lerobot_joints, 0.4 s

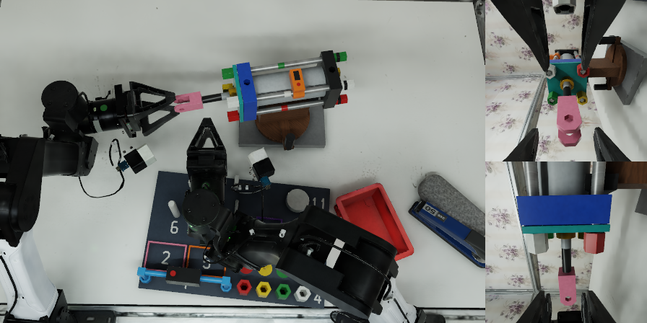R joints 63 120 54 64 62 92, 341 35 153, 100 1 0, 0 1 -100, 38. L joints -5 120 50 72 75 89, 390 106 153, 17 -99 2, 3 -1 -100, 52. Camera -23 -23 990, 34 0 -94, 1 -100 1
{"right_j1.pos": 63.3, "right_j2.pos": 119.8, "right_j3.pos": 53.8, "right_j4.pos": 63.8, "right_j5.pos": 61.8, "right_j6.pos": 91.9, "right_grip.pos": 42, "left_j1.pos": -4.6, "left_j2.pos": 119.7, "left_j3.pos": 49.6, "left_j4.pos": 72.0, "left_j5.pos": 75.3, "left_j6.pos": 88.7, "left_grip.pos": 57}

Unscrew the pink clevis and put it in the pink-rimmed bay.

{"right_j1.pos": 63.3, "right_j2.pos": 119.8, "right_j3.pos": 53.8, "right_j4.pos": 63.8, "right_j5.pos": 61.8, "right_j6.pos": 91.9, "right_grip.pos": 41, "left_j1.pos": -7.0, "left_j2.pos": 122.0, "left_j3.pos": 50.6, "left_j4.pos": 74.2, "left_j5.pos": 72.0, "left_j6.pos": 86.4, "left_grip.pos": 58}
